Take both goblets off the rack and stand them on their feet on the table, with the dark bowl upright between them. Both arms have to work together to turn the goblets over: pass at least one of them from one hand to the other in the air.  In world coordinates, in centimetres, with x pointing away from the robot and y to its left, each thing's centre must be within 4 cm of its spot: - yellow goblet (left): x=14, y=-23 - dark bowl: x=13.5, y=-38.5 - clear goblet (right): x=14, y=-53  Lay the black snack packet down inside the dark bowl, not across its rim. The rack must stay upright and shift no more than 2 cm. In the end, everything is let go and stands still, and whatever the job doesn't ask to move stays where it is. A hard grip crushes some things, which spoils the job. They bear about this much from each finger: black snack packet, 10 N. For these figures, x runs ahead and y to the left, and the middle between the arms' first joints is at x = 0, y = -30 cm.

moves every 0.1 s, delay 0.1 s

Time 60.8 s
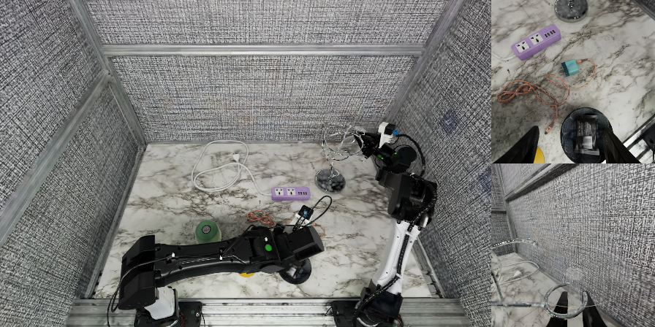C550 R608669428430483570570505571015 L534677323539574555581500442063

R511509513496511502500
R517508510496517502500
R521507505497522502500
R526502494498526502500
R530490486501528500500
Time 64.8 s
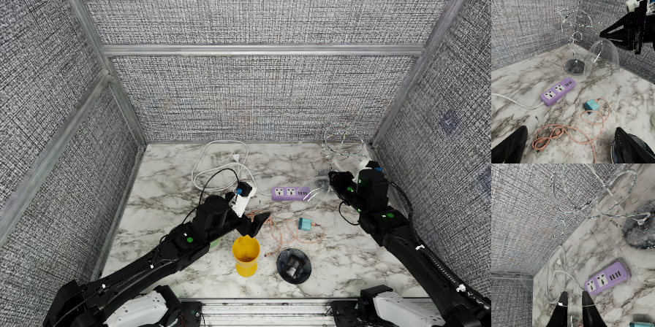C550 R568663372478541588556580477015 L506663345574530560565490425088

R475494501489511527500 L490459504523522478500
R476493501489511528500 L501464503523522479500
R476494501489511528500 L508470504522521481500
R477494501489510526500 L518477504520519482500
R479494501490509523500 L520479502518515484500
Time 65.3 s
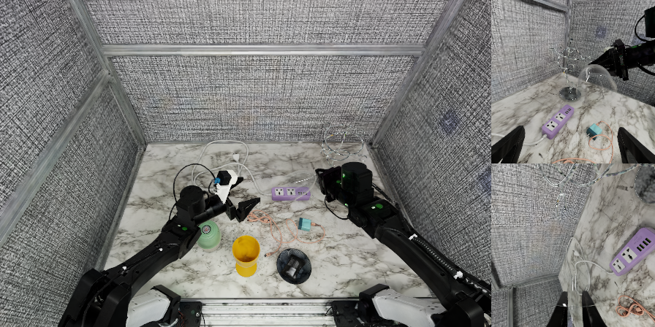C550 R556660373473545585525589461015 L503657355587503550550490414092

R483495500492508520500 L518478500517512485500
R491496499495506514500 L510474495515508488500
R493497499496505511500 L508473495514507490500
R494496500496504509500 L508473496514506491500
R492495500497503509500 L509479499512506492500
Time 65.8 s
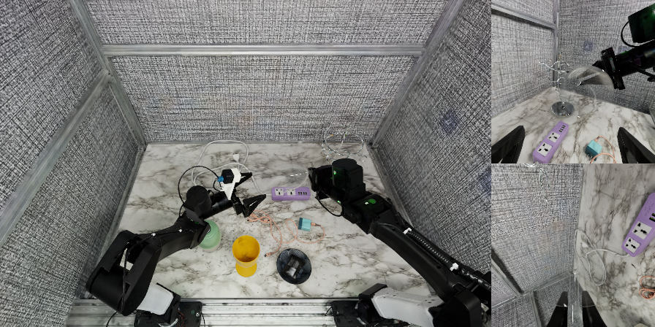C550 R550659373470547583504588452015 L508657359590488541541494409092

R492495500497503508500 L509485498509505493500
R493496499497503507500 L509486497508505493500
R495496500498502505500 L507484494508505494500
R496496500499502505500 L506485496508505495500
R496497500499502505500 L506487496508504495500
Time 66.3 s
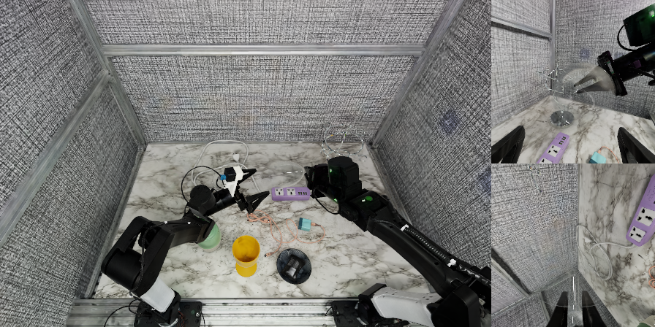C550 R547659373468547582495586449015 L511656361591482538538496407092

R495497499499502505500 L506488497507504495500
R496496500500501503500 L504490495505503496500
R498495500 L503489493505503497500
R500494501 L502488492505503497500
R500495500 L502489493504503498500
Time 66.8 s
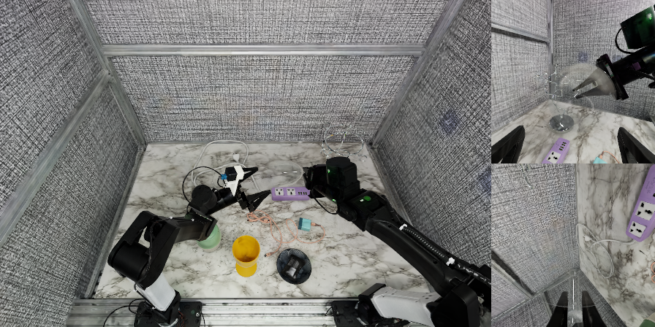C550 R546659373467548582492585447014 L512656362591479536536498407092

R500495500 L502490493504503498500
R500496500 L502492494503502498500
R500496500 L501494495502502499500
R500497500 L500496497
R500498500 L500498499
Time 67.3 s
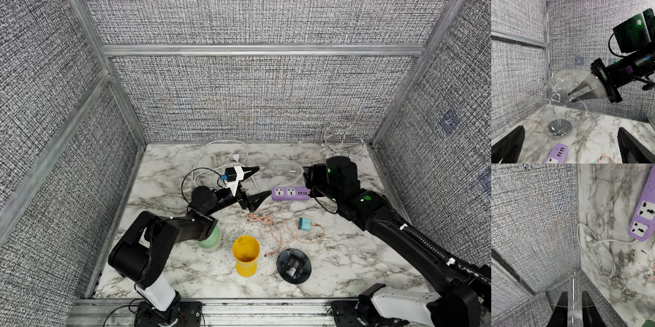C550 R546658374467547582491585448014 L513654361591476533534500406092

hold
L499498500
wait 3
L502500501
L504502502
L511505505500499500500
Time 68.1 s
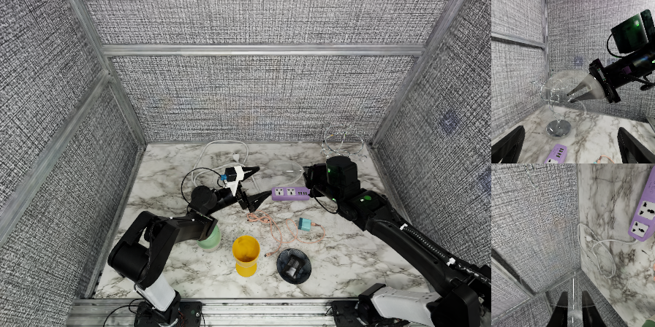C550 R546658374467547582491585448014 L513653360591475532533501406092

L518508507
L523510511
L523511513499497500500
L515510512499496500500
L513506512498496501500
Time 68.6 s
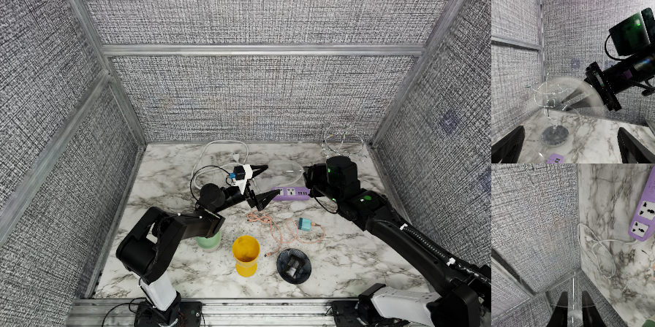C550 R546658374467547582491585448014 L520652361592474530531501405092

L513501511498496501500
L514497512498497501500
L513498511498497502500
L510503510497498503500
L508506509497498503500
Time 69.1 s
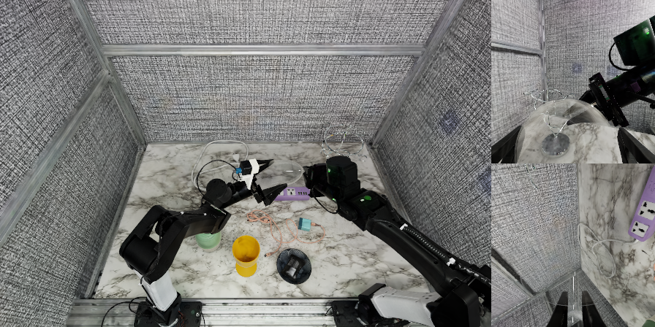C550 R546658374467547582491585448014 L524647363591472531532502405092

L505509507497498503500
L504509505498498502500
L503510505498498502500
L502509504499498502500
L502509505499498502500
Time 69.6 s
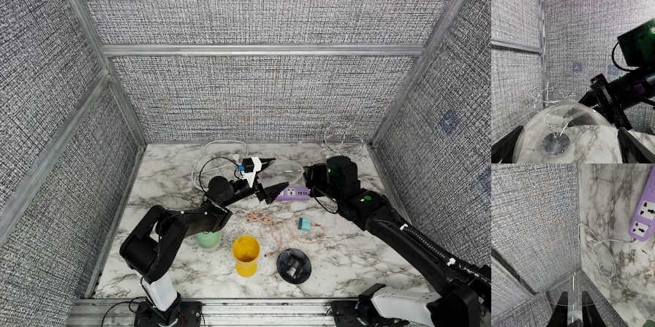C550 R546658374467547582491585448014 L525647364591473531532501405092

L502509505499498502500
L502508504499498501495
L502507503499498501495
L502506503499499501491
L501505502499500501491
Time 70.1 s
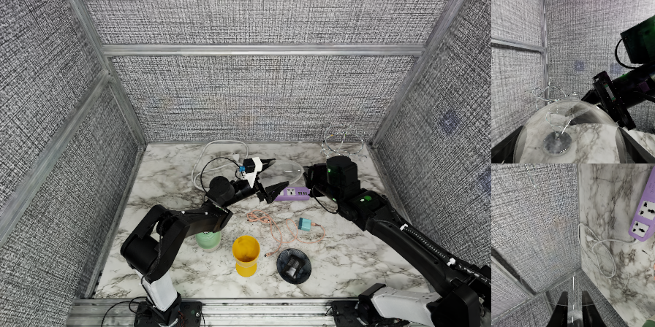C550 R546658374468547582491585448014 L526648365591474533534501406087

L500503501499500500491
L500503501499500500491
L500503501499500500495
L500503501499500501495
L500503501499500501495
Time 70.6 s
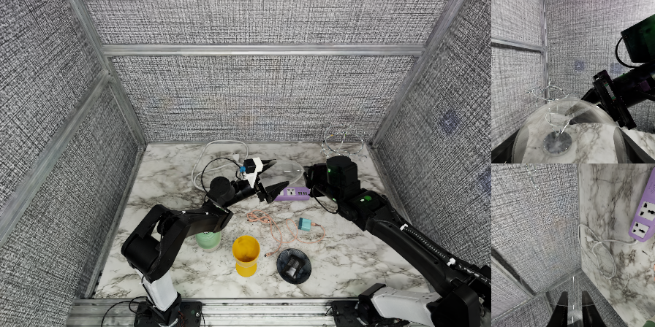C550 R546658374468547582491585448014 L526649365591474533534501406084

L500503501499500501506
L500503501
L500503501
L500503501
L500503501
L500502500
L501502500
L501503500
L500502500
L500502500
L500502500
L501502500
R499500500500500501524
R499500500500500501524
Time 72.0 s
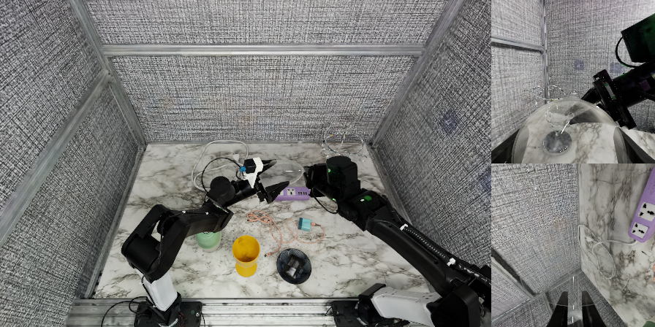C550 R546658374468547582491585448019 L526649365591475533534501406084

R499500500500500500515
L498493497503500498500
L498493497503500498500
L498493498503500498500
R501499496 L498493497503500498500
R502497493 L499493497503500498500
R506493485 L499493497503500498500
R509492479 L499495498
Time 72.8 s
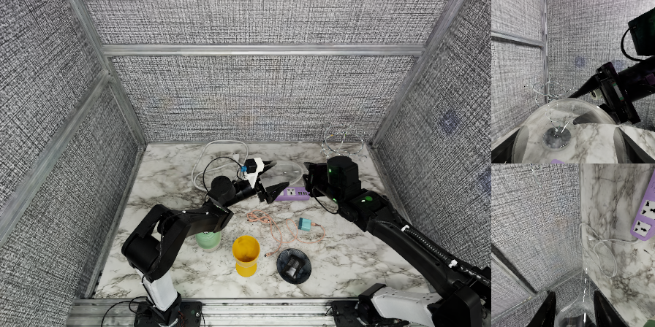C550 R546656373467545583491586450038 L526650365591476533534500406084

R515493475498501498500 L501499497500500501500
R521499475496501496500 L504500494499500503500
R529511484494503491500 L511504487497500508500
R534520492493503488500 L517506480496501513500
R540527502494504484500 L523507472495501518500
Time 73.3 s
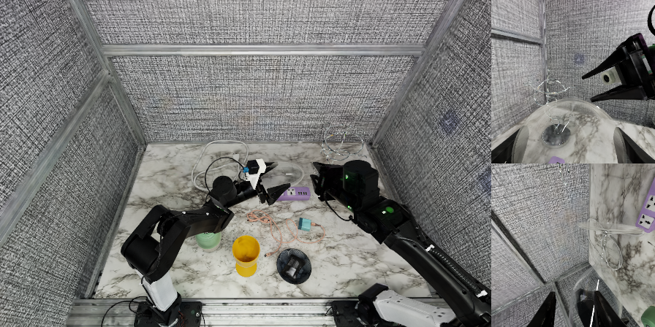C550 R551647365466540585489588454038 L528652363592481533533500406084

R543530506494503482500 L526510471494500522500
R543532507494502481500 L527514472492499524500
R544535506494501481500 L528516474492498526500
R543537504493501481500 L526517475492498527500
R542536502493500481500 L525517475492498528500
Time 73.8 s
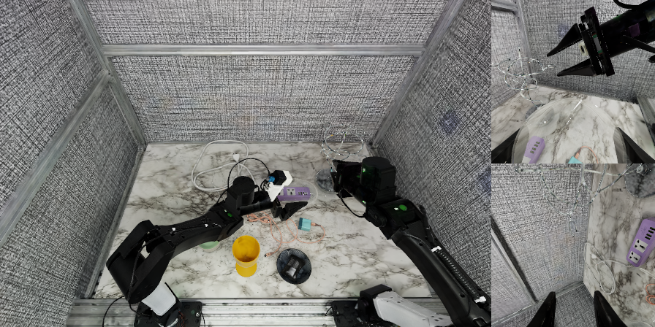C550 R568650369480543588500590456038 L540656350595508529529501404084

R542533500493500481500 L523517474492498528500
R542532499493500482500 L522517473492497528500
R543532497493500483500 L521521472492498528500
R542532495493500483500 L521528473491498530500
R542531494493499483500 L520533473490498531500
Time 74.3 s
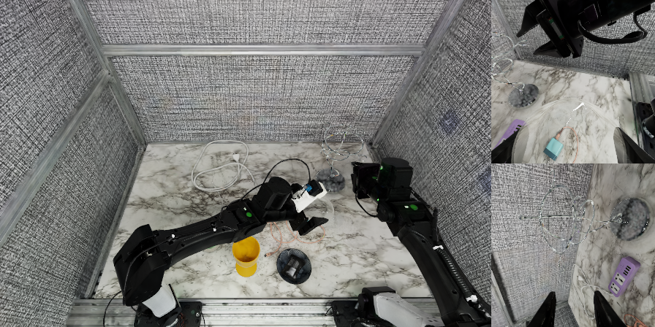C550 R586655371493547588514588454038 L553659337589538525526502404084

R541529493493499484500 L519531472490498531500
R541527491493499484500 L518528471491498530500
R540527490493499485500 L516525470491498529500
R539528488493499485500 L513525471491497529500
R539527486493499485500 L510525472491497528500
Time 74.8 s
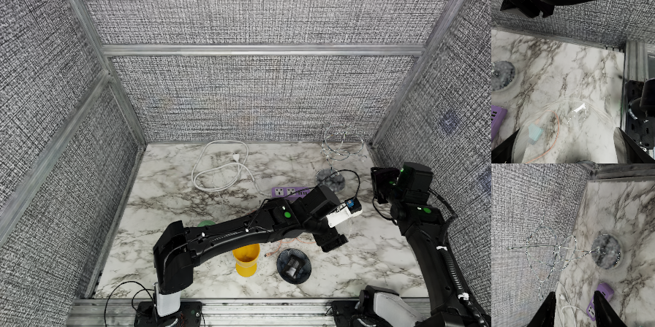C550 R604659369505550586527582451038 L566667326573566519523502403084

R535526486493499487500 L505529475491497526500
R531523486493498488500 L500532477492497523500
R521521489494498491500 L494537482494496519500
R513520491494497494500 L493535486496497514500
R506520494494498496500 L493529491497497509500
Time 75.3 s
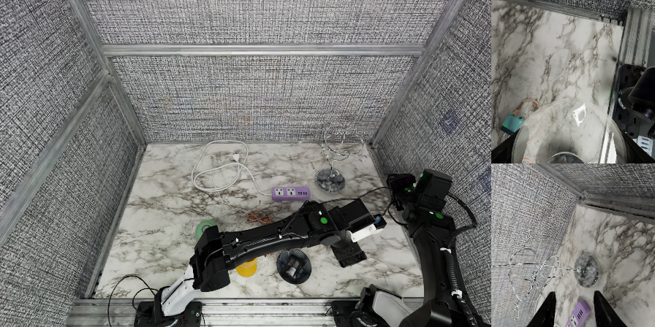C550 R617662365515551585538576448038 L573676317555583513523500403084

R504518495495498498500 L496523495498497505500
R503518495495499500500 L497523496499497504500
R502519495495500500500 L500518497
R502519495495500501500 L502512497
R502519495495500501500 L503507497
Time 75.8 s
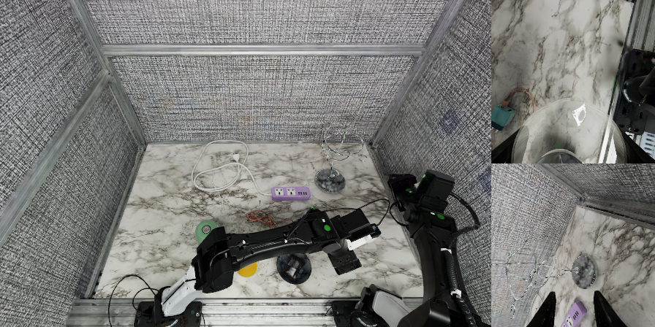C550 R618662365515551585541575448038 L571685315549587512524500403084

R502518495495500501500 L502507498
R501516496495500501500 L501508498
R501511497496500501500 L500508498
R500508498 L500505498
R500507498 L499505497
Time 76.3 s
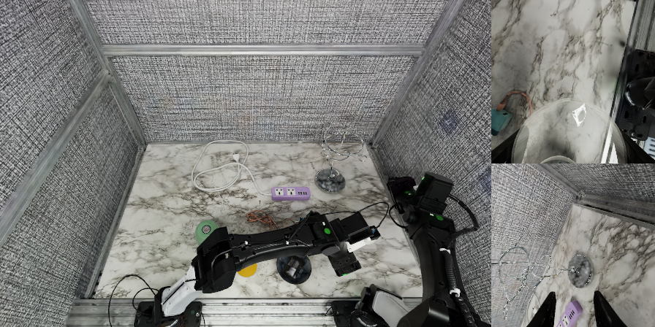C550 R618665364515553584541574447038 L572688315550586512524500403084

R500507498 L497505497
R500505499 L496505496
R500502499 L495505496499499502514
L495505496499499503511
L495504496499499503508
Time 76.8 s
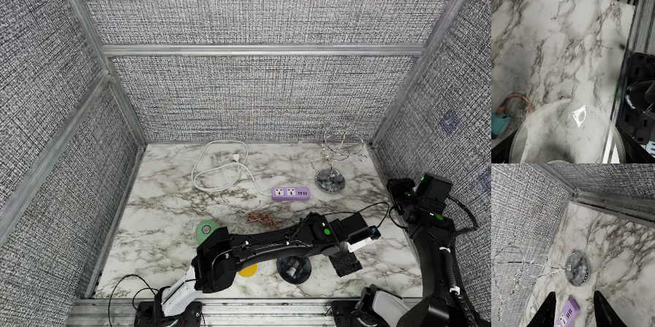C550 R618667364514555582540573444038 L573689315551585513524500403090

L496499497
R500498501 L497499498
R500498501 L497499500
R500498501 L498498500
R500498501 L500497500
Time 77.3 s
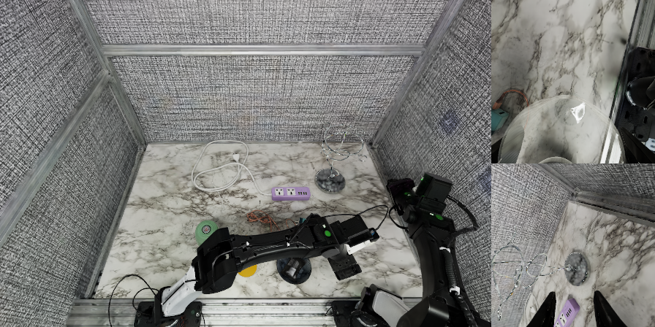C550 R618667363514555582540573444038 L572690314548587512525500403094

L501496500
L501496500
R500498501 L502496501
L502496501
L502496501
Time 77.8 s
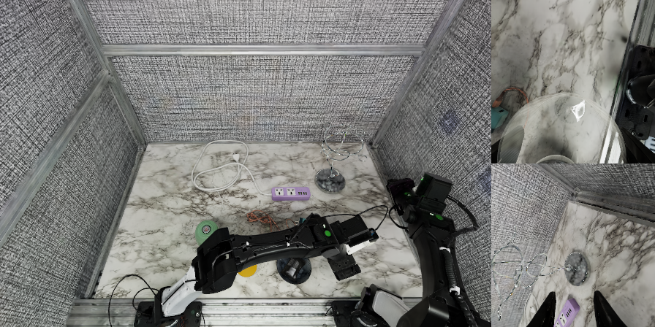C550 R618667363514555582540573444038 L571690314548587512525500403094

L501498500
R500498501
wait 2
R500498500
R500498500
L500497500
R501498500 L499494500
L498486499
L496478499
L494467499
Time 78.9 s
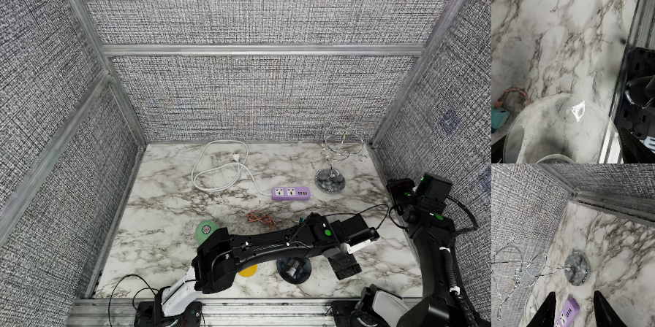C550 R618668363514555582540573444038 L571688314548587513525500403094

L491462498
L486462500
L482465502500500501500
L475472507
L471473511500500502500
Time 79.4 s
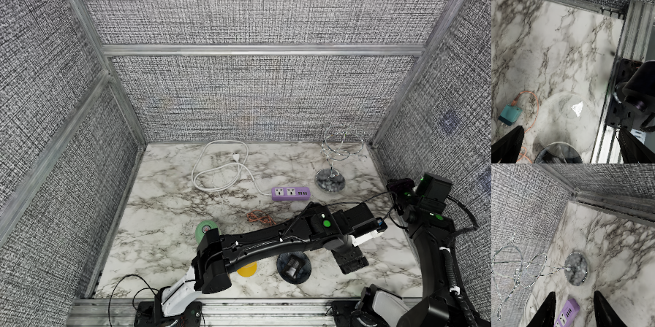C550 R618668363514555582540573444038 L570674314551585513525500403094

L470469516500501500500
L470467520500501498500
L473469517500501497500
L476474513500502497500
L483483507500503498500
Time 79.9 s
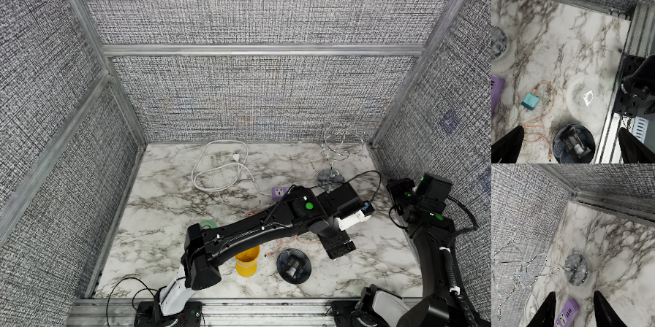C550 R618668363514555582540573444038 L561663321552584516528501404094

L487491503499503500500
L491500501498503502500
L493504499498502502500
L495503500498502502500
L496503500
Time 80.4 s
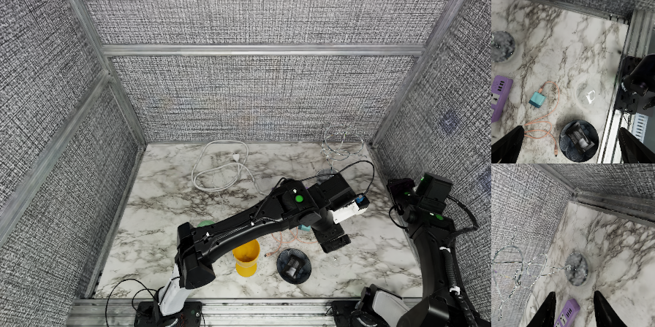C550 R618667364514555582540573444038 L558659323554583516526502404094

L496502500
L497502500
L497501501
hold
hold
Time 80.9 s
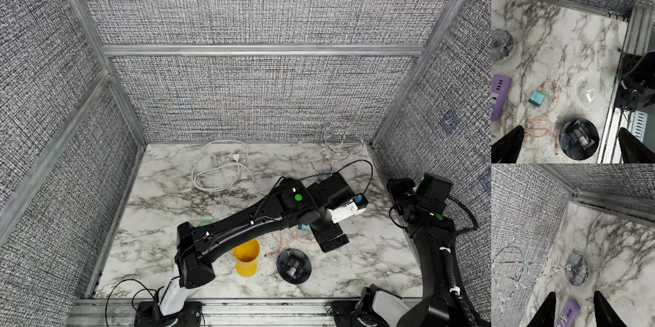C550 R618667364514555582540573444038 L557659323553584514525501403094

hold
hold
hold
hold
hold
